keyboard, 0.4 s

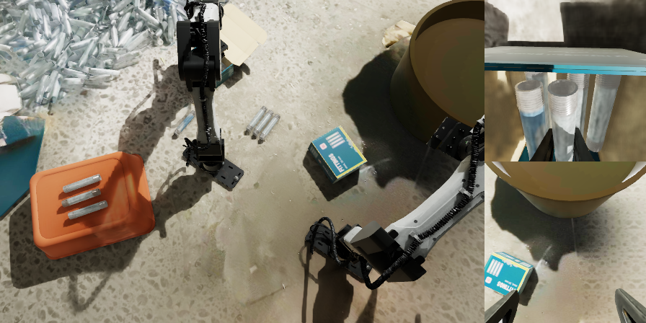R 483 675 267, 30 87 40, 82 -2 -57, 94. L -106 947 672, -6 100 -1, 71 5 70, 20. Camera 983, 0 95 33, 100 0 0

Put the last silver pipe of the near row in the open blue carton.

L> a1 r1 x9
